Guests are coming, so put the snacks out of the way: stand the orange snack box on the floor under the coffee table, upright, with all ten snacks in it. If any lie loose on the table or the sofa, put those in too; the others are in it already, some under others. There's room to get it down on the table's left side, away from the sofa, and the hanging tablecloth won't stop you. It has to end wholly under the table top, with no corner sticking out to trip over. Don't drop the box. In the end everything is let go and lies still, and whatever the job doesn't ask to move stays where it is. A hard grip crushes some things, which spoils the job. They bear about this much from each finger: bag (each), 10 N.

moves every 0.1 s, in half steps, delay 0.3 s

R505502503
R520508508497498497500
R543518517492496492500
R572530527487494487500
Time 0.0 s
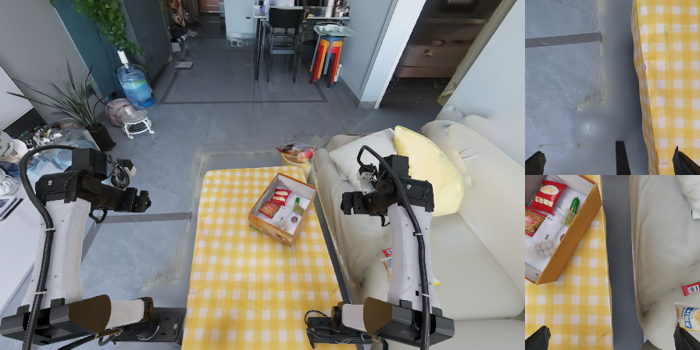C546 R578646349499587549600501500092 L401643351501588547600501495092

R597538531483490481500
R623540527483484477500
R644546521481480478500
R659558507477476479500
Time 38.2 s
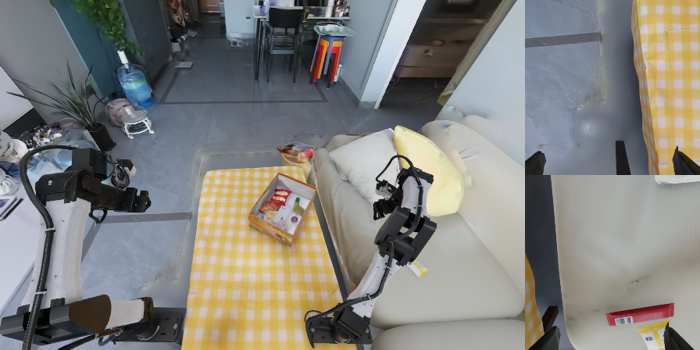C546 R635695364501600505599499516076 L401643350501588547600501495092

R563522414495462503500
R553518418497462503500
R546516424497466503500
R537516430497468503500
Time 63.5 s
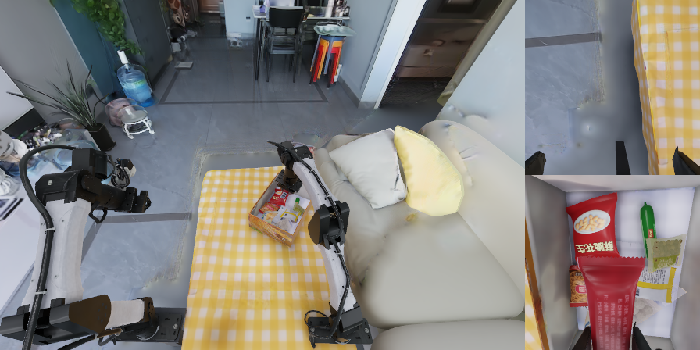C546 R529685397498597522586513450028 L401643350501588547600501495092

R504530507495502495500
R503532503494502493500
R503528503495500495500
R501518504
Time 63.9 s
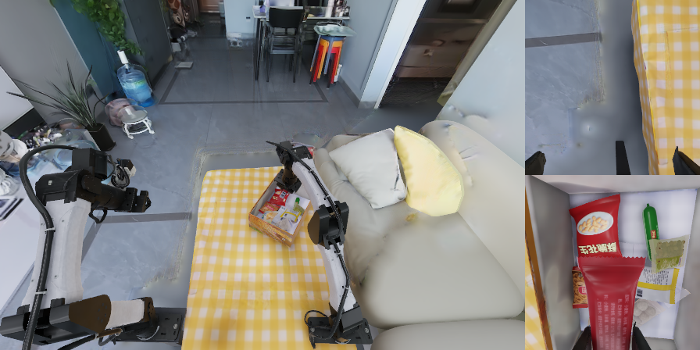C546 R529686397498597523585513450028 L401643350501588547600501495092

R498506502
hold
hold
hold
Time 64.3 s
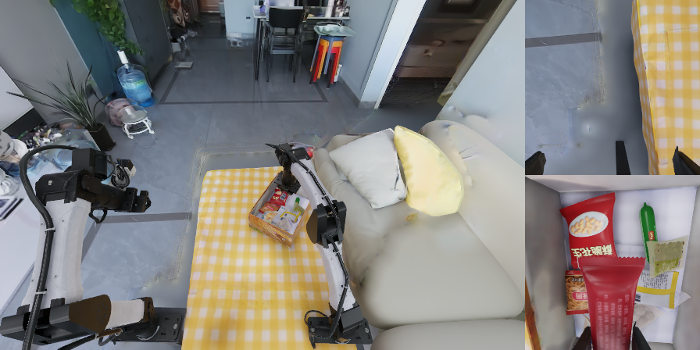C546 R530689397501598520585510449028 L401643350501588547600501495092

hold
hold
R498522498498500498500 L519508510500502500500
R498546498493500497500 L539516520500506500500
R500570490487500497500 L554524529500508498500
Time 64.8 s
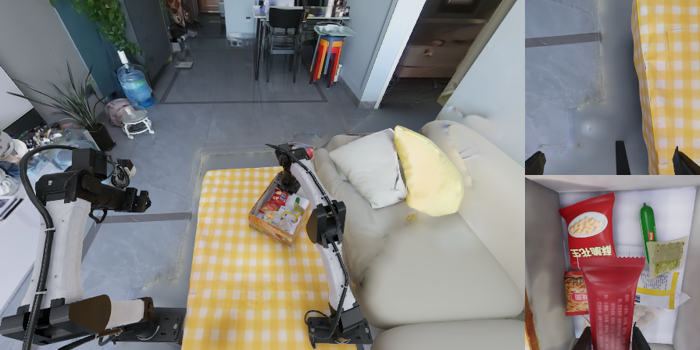C546 R530689397501598520585510449028 L401643350501588547600501495092

R500582484483500496500 L556532528498504498500
R502588481482500494500 L554534529498502498495
R500588482483498496500 L554536529496502499495
R500582484485498495500 L554538529496502501500
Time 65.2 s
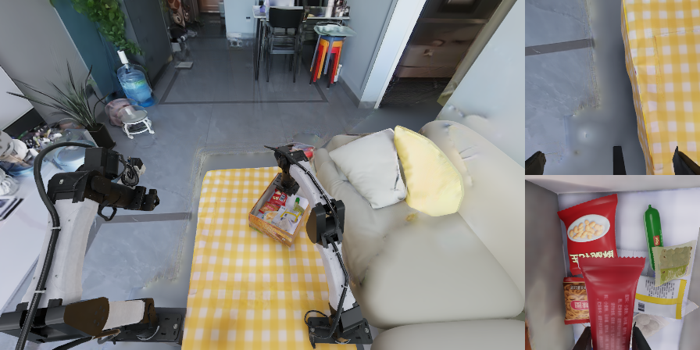C546 R529696399501598519585509449028 L409645355506587549599500489092

R500576482485498495500 L554538531496502501500
R500562484487500497500 L554538531496502501500
R500552484491500498500 L552538531496502501500
R501534485494500499516 L554538529496502501495
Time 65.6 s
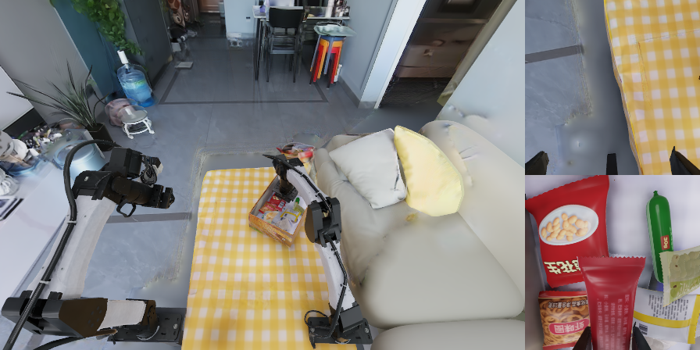C546 R529708398503599513586504448028 L419649360509586550599499484088

R502522483494500499516 L554538529497502503495
R501510487496500499509 L554538529497504503495
R501510487 L554538531498504502500
R501478487500498500500 L552540529498504502500
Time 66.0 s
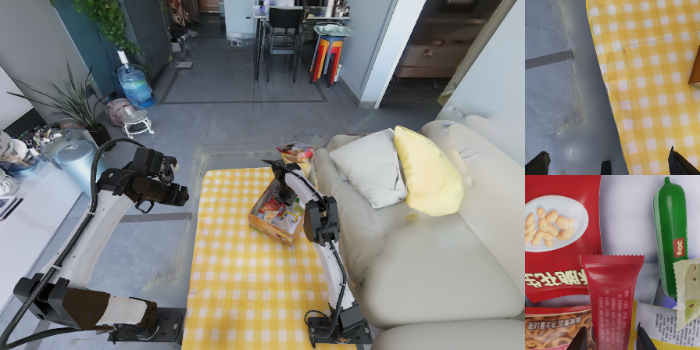C546 R529713398504599511586503448043 L429653365512586550598498479083

R501448487504498501500 L551540527497504503500
R500442490 L535532519
R499414494511500504500 L531528518497500503495
R498388500518500506500 L532520522500500502495
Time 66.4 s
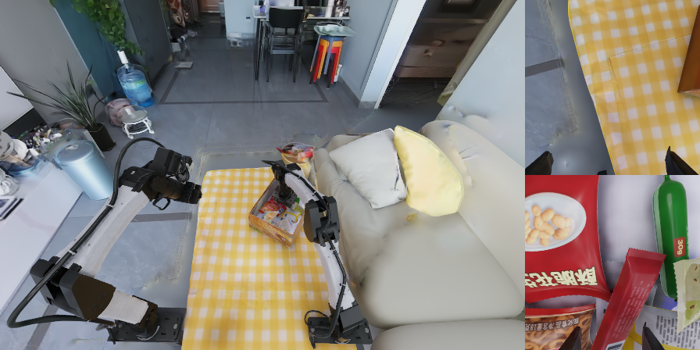C546 R530714397504599511586502448043 L439657371515585550597497475081

R495366507522498507500 L538518522502502502500
R499354506527498508500 L543520525502504502500
R503354503527496508500 L543520527
R507370496522496507500 L538516524503504503500
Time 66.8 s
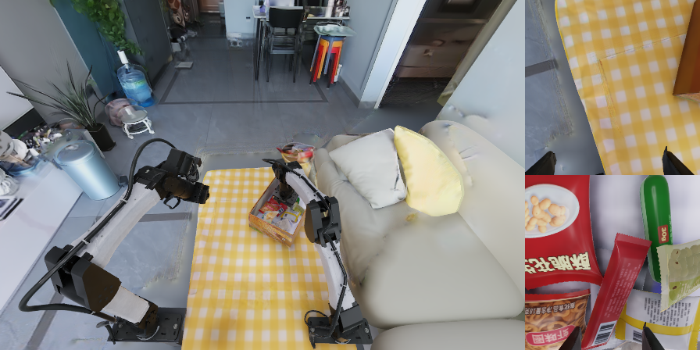C546 R530707395504599510586502449043 L445661373516586549596497473076

R527390486519492504507 L545516529503504503500
R547406471517488502507 L553512535506504501500
R560424458510484500509 L563512541508506500495
R569440454508482500506 L562514539506506501495
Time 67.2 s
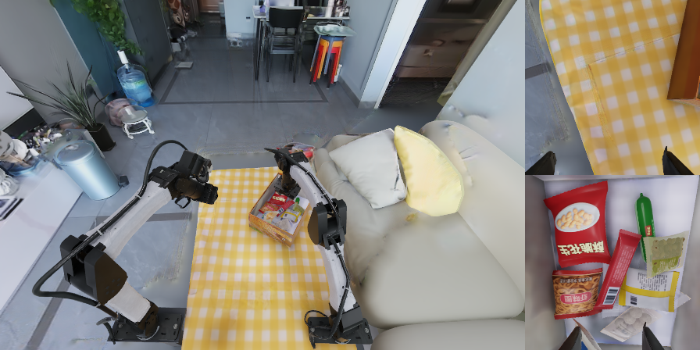C546 R530691395501598519586509450047 L451665376517586547595498470076

R569456454506482499508 L562512539506506501495
R564464449504480499506 L562512539508506498500
R560464449504478499508 L564512539508506498500
R558462450504478501506 L564514539506506501500
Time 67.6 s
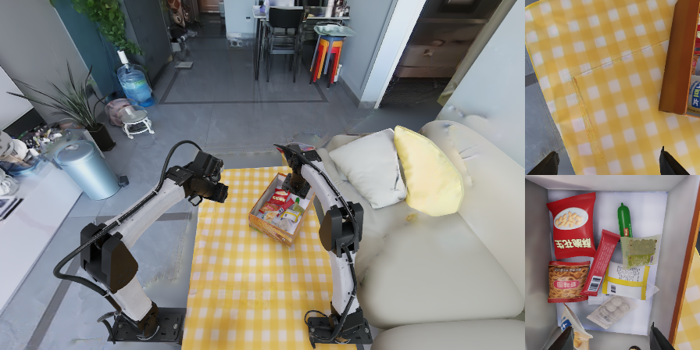C546 R540684389501597523589509455058 L461669382520585548594498465070

R558462450504478501508 L566516538506506501495
R558464450506478501506 L565516541508506500495
R558464450506478501508 L564516539508506500495
R558466448504478501506 L564516539508506500500
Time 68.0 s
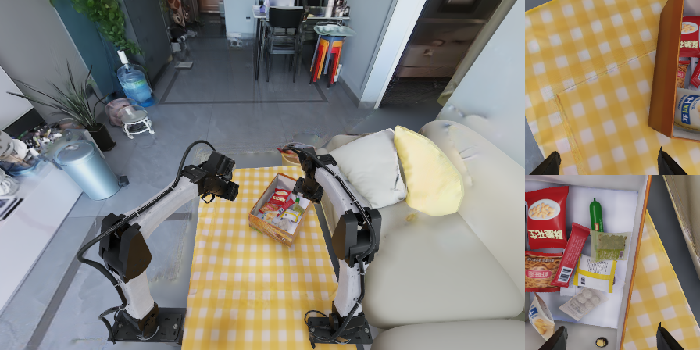C546 R550681382501598522592507462068 L471673387523584549592497460067

R556468448504478501508 L566516538506506501500
R556470446504478499506 L566518538506506501500
R554470447504476499513 L566518538508506500495
R554470447504476499511 L566520538508508500495
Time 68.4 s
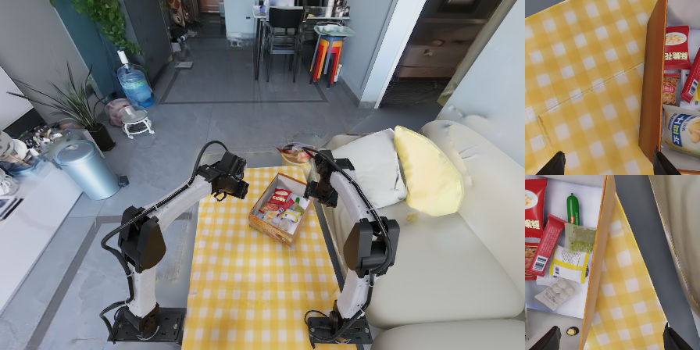C546 R561678375501597523595506469078 L481677393526583549590497457062

R551472445504476501505 L566518538508508500495
R549476444502478502500 L566518538508508500495
R529482456502482502500 L547512524506506501495
R508486472502486502500 L541514519505506503500
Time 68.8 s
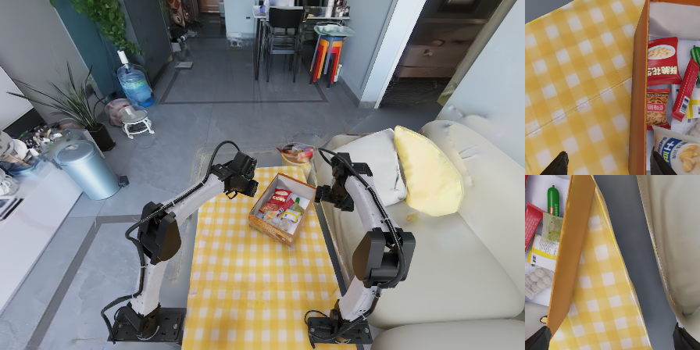C546 R571675368501597524597505476091 L491680399529582550588497453057

R496490480501488504500 L539512520505506503500
R494492483501492504500 L544512521507508503500
R495492485501494504500 L532516513505506503500
R495492485503496503500 L529516510503506503500
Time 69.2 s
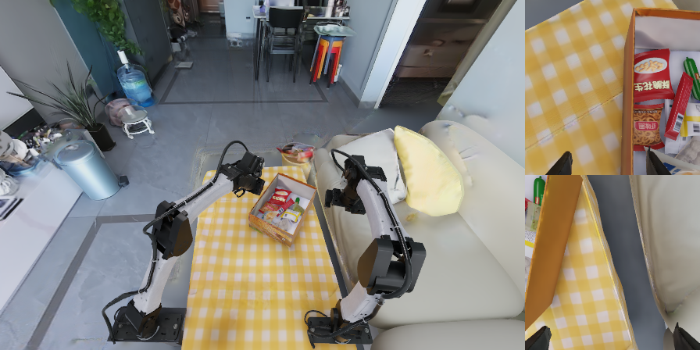C546 R576674365501597524598504481091 L498682403531580551587497451052

R495492487 L527510510503506503500
R496492493 L527508510505506503500
R498496498 L527512508505506503500
L526514506503506503500
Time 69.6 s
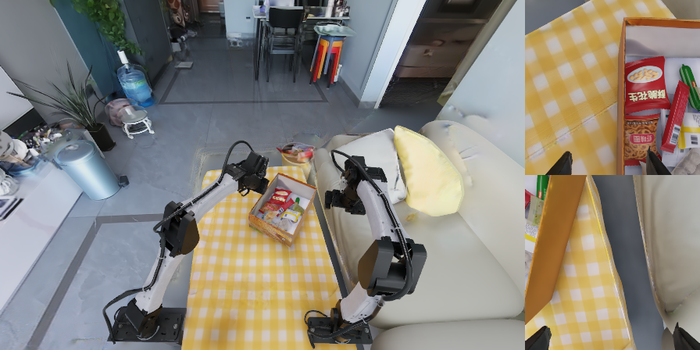C546 R575673363500597525599505483091 L502684405532580551586498450052

L524514507503504503500
L524514507503504503500
L517512504
L515508503
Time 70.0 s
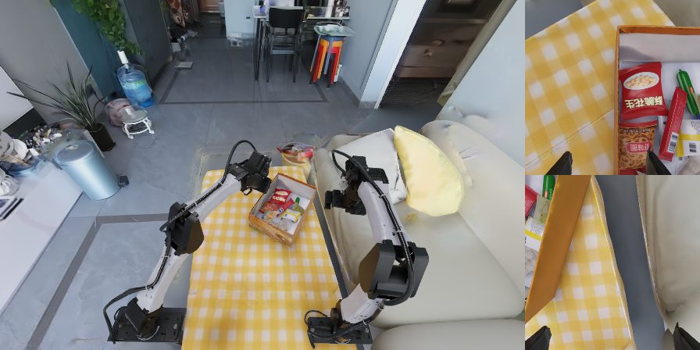C546 R575673363499597526599505484091 L505685407533579552586498449052

L510508500
L510506500
L508508500
L508508500
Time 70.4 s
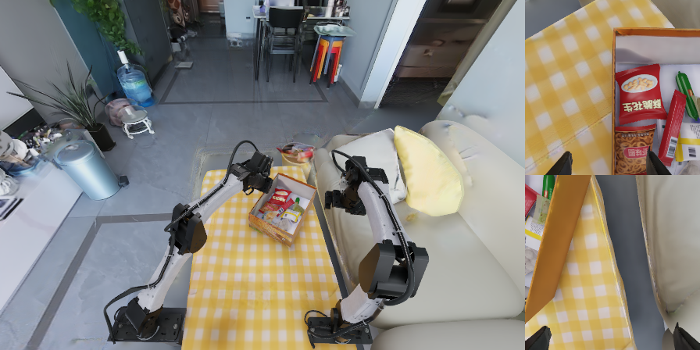C546 R575673363499597525599505484091 L506685407533579552586498448052

L508506500
L504506499
hold
hold
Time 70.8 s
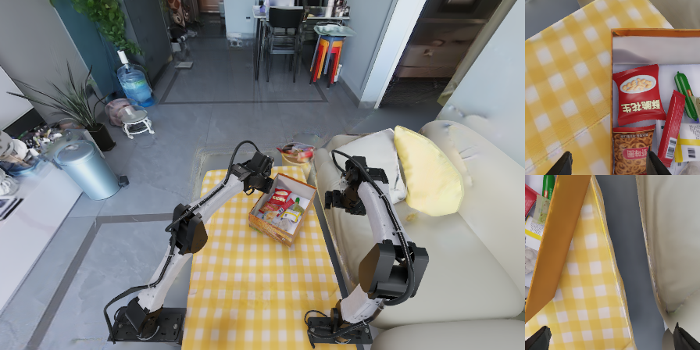C546 R575673363499597525599505484091 L507686407533579552585499447052

hold
hold
hold
L498524498497500503492
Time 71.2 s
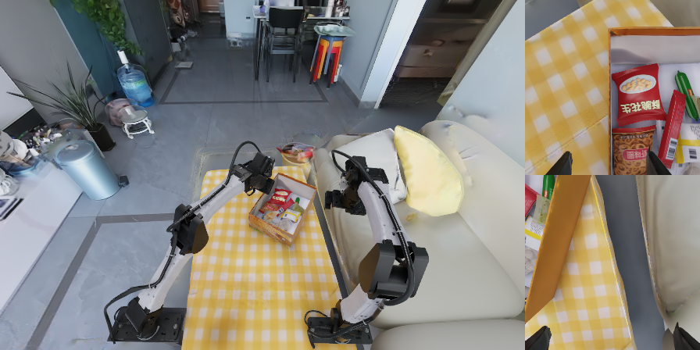C546 R575673363499597525599505484091 L507686407533579552585500447052

L496546499493500506492
L495564497491500506488
L495574497493500506492
L493574495493500506500
L490552492493500506500
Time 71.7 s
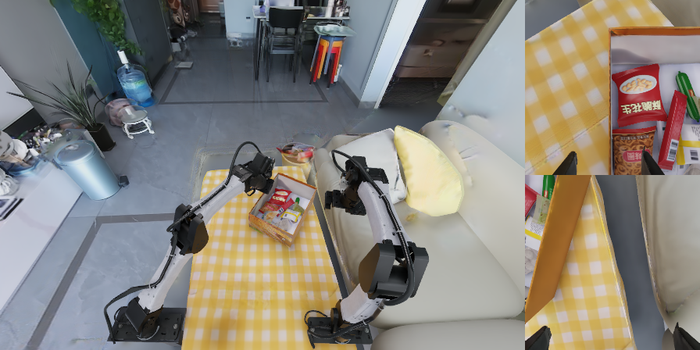C546 R575673363499597525599505484091 L508688408533579552585500447040

L495528495
L495520497
L495524497
L493524495
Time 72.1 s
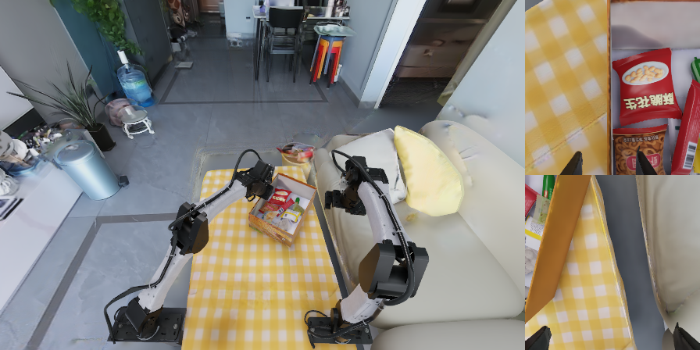C546 R575673363499597525599505484091 L507698407531581550585501447037

L495516497
L495520495
L495516495
L495510495
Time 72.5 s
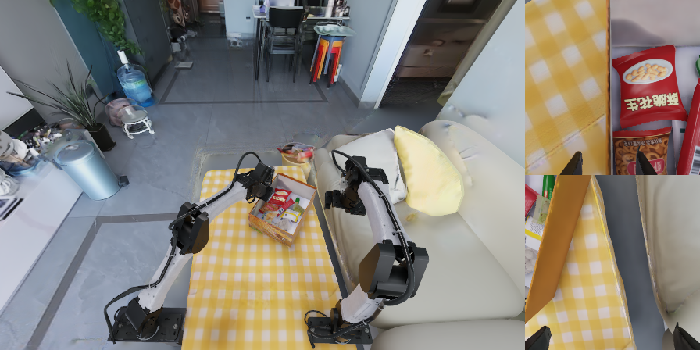C546 R575673363499597525599505484091 L507701407531581550585501447037

L495502495
L495500497
L495498497
L495496497
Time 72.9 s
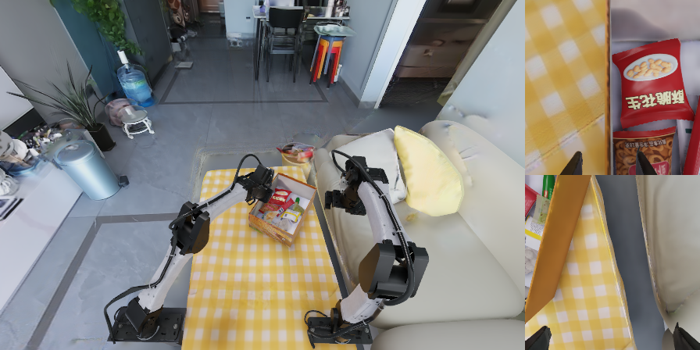C546 R575673363499597525599505484091 L507704407530581549585501447037

L495496497
L495496497
L495496497
L495496497
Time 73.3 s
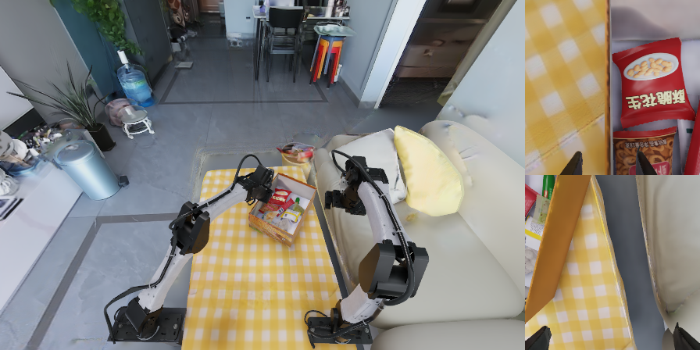C546 R575673363499597525599505484091 L507704407530581550585501447037

L495496497
L498496498
L498496498
L498496500
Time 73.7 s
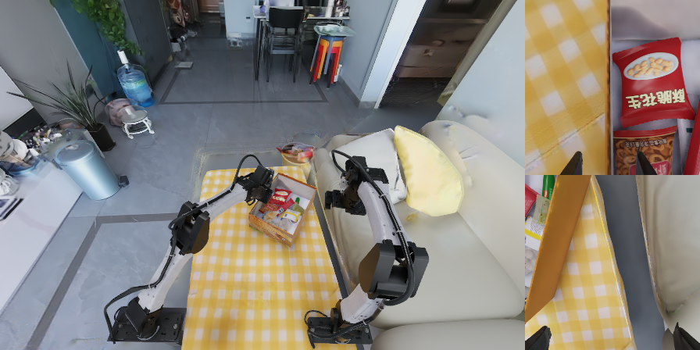C546 R575673363499597525599505484091 L507704407530581550585501447037

L498496500
hold
L500496500
L500496500
hold
L500496502
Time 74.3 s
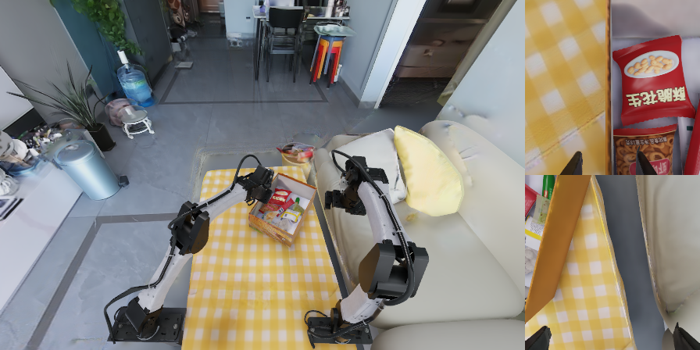C546 R575673363499597525599505484091 L507704407530582549585501447037

hold
L500492502500498498482
L500490502502500498482
L503490503502500498473
L503492503502500498481
L501496504
L503496505
